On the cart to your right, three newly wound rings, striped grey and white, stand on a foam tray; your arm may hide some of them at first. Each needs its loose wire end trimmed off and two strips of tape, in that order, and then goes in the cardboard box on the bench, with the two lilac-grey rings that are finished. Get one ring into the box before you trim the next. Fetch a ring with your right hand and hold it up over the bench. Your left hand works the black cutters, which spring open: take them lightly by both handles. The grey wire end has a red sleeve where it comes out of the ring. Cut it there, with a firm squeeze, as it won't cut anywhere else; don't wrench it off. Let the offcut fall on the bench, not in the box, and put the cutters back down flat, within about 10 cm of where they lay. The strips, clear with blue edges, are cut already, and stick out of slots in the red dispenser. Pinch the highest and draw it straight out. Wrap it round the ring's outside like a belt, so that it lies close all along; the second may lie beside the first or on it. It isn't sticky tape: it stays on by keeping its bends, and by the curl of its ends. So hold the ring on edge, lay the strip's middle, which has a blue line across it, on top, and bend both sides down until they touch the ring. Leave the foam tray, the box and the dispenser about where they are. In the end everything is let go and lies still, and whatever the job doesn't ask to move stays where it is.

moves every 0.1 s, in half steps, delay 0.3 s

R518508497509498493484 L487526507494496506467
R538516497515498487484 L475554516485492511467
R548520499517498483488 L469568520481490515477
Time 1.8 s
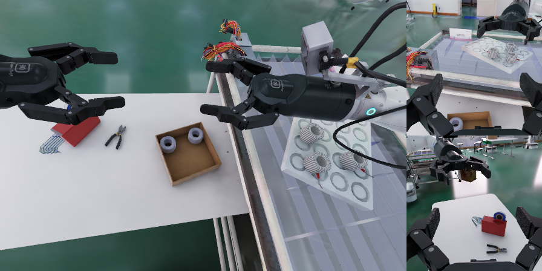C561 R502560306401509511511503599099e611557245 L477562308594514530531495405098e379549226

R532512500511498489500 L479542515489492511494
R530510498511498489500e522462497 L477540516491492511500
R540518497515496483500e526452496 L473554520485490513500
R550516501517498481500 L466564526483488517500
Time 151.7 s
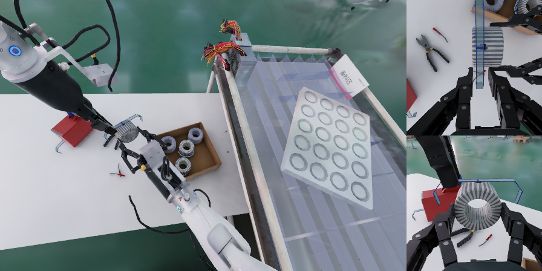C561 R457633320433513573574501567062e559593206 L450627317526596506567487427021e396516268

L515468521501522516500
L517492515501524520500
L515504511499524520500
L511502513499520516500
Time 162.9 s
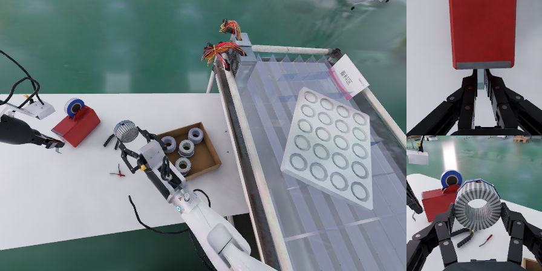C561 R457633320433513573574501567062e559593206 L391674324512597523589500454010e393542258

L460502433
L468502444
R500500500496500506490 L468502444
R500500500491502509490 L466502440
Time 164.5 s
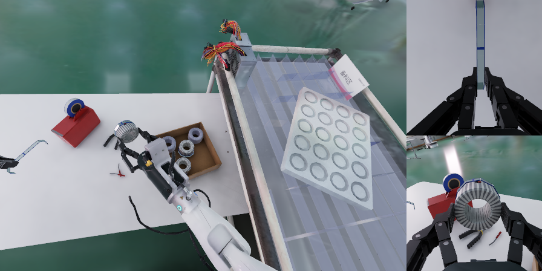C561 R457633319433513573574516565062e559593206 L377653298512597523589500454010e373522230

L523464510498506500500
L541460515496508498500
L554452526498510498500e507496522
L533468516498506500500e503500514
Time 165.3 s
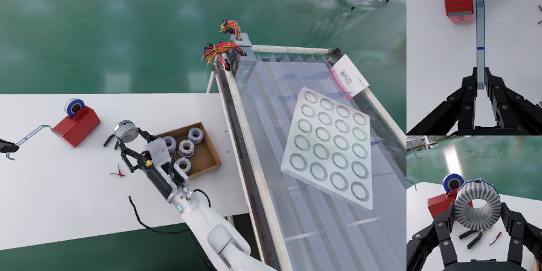C561 R457633319433513573574516565062e559593206 L388634303514597520586498448010e373517233

L543488519498510498500
L555490522496508498500
L570486531496510498500
L547490521498508498500
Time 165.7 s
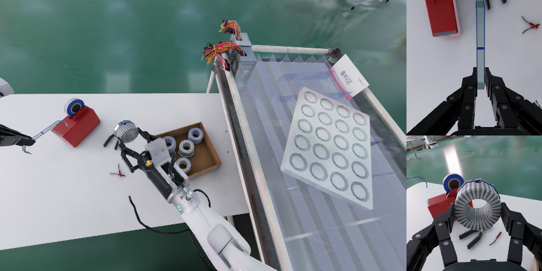C561 R457633319433513573574516565062e559593206 L398631307517597517582496443010e376515240

L547490521498506498500
L555490524498508498500
L570486531498512498500
L545490519498506498500
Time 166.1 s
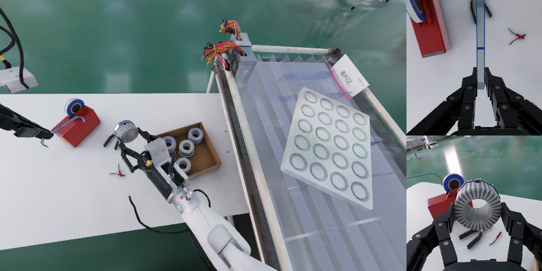C561 R457633319433513573574516565062e559593206 L409629312519597514579493439010e380515248

L547488519498506498500
L555488524496508498500
L570486531496510496500
L547490519498506498500
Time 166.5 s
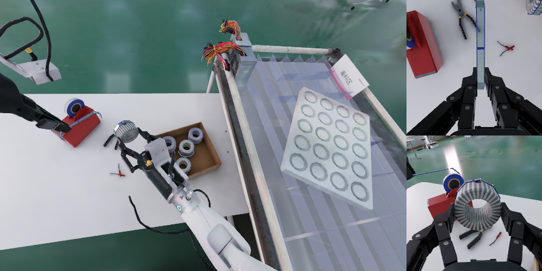C561 R457633319433513573574516565062e559593206 L420627316521597511575491434010e385514256

L549492511498506498500
L557490510498508498500
L563488512498508496500
L547490509498506498500
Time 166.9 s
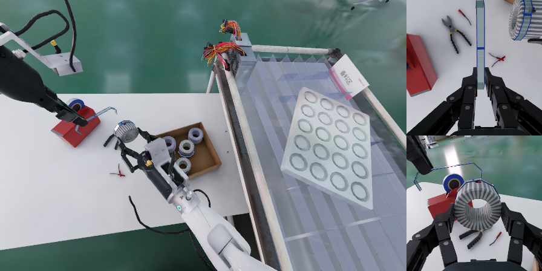C561 R457633319433513573574516565062e559593206 L431625321523597508571489431010e392513264

L534496494
L527498486
L519498487
L513498491
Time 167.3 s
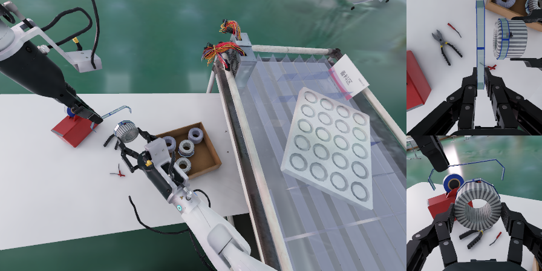C561 R457633319433513573574516565062e559593206 L442623322525597506568487428010e398513269

L511500493
L509500493
L509500493
L511500493502502500500
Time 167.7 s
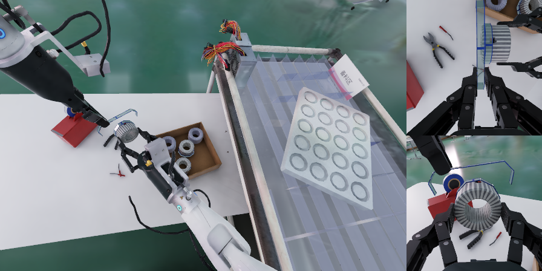C561 R457633319433513573574516565062e559593206 L446623319526596505567486427010e397512269

L508500495
hold
hold
hold
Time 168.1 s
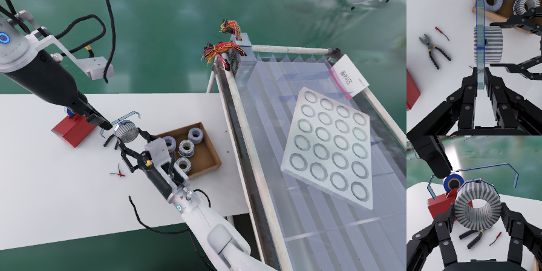C561 R457633319433513573574516565062e559593206 L449623318526596506567486427010e396512268

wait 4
L502510500500498496500
L504522500502496494500
L504522496
L504514498
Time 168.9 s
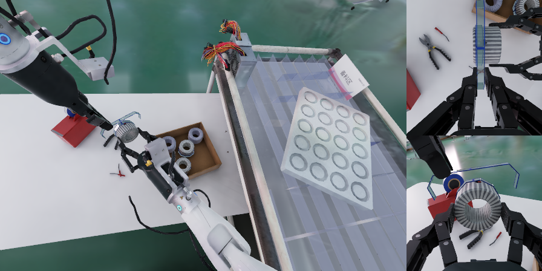C561 R457633319433513573574516565062e559593206 L449623318526596506567487427010e396512268

L502508500
L502504498
L502502500500502500512
L500502498500502500512
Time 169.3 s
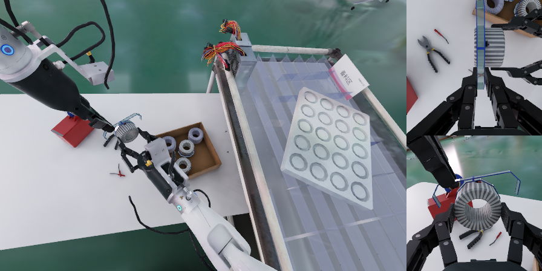C561 R457633319433513573574516565062e559593206 L449626318528596508568486428010e394514266

L500502498498500500509
hold
hold
hold
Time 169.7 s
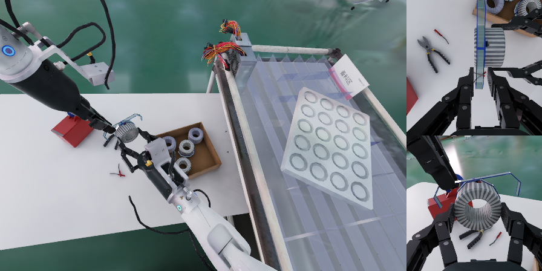C561 R457633319433513573574516565062e559593206 L449627318528596508568486428019e394515266

hold
L504478506500508506500
L507458515501514512500
L515470521503522518500
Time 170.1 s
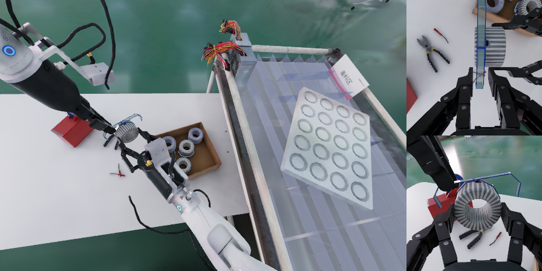C561 R457633319433513573574516565062e559593206 L449627318528596507568486428021e396514267

L515498517501526522500
L507504511499514514500
L505502510499512512500
L503502512499516516500
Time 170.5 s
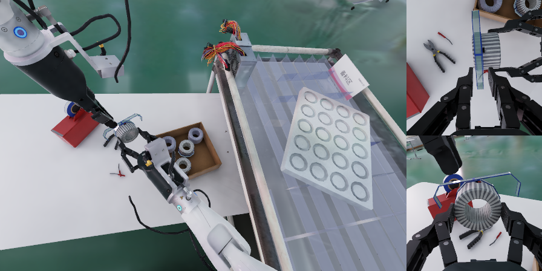C561 R457633319433513573574516565062e559593206 L451622320519598505559492420021e403510273

L513502513499516514500
L507502513499514514500
L503502510499514514500
L507500511497514512500
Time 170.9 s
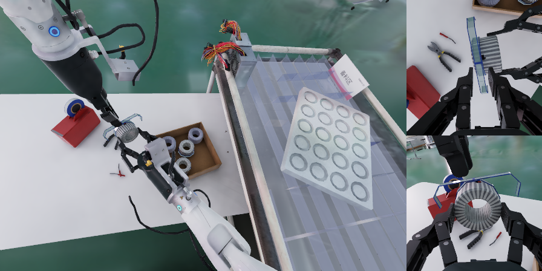C561 R457633319433513573574516565062e559593206 L454623322510599502550497414021e414509279

L505500510497512510500
L502502504500542506540
L498502500500572502540
L496500500500578502539e502492500
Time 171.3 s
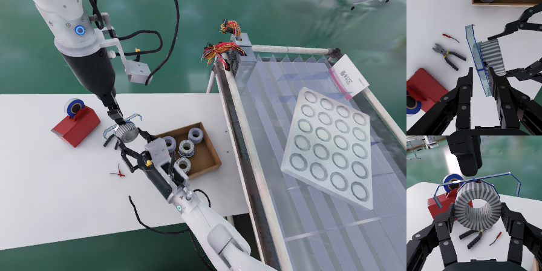C561 R457633319433513573574516565062e559593206 L456623324502600500541499409021e425508283

L498500502502578500521e500490500
L500498504502578500509
L498498504500578500500
L498498504500578500500
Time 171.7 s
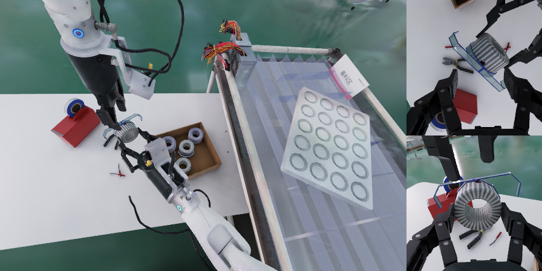C561 R457633319433513573574516565062e559593206 L455624324500600500490500401066e428508284

L500500502500578500500
L498500500500544500500
L498500500500508500500
hold
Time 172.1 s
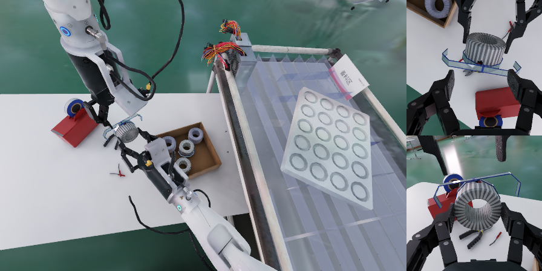C561 R457633319433513573574516565062e559593206 L455623324500600500434500425071e428508284

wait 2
L494518500
L490534497
L496542496
L500544496
